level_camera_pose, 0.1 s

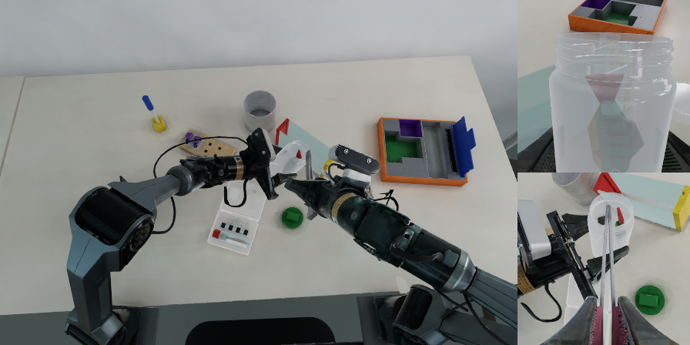R 100 614 228, -26 78 57, 88 43 -19, 16. L 61 760 342, 84 46 28, 30 3 -95, 63. Camera 860, -1 92 39, 100 1 0
R525654307474578557588543481016 L515690336584546528530503405063

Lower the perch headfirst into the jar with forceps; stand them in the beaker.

R522649315477583551581545463012 L515690336584546528530503405023
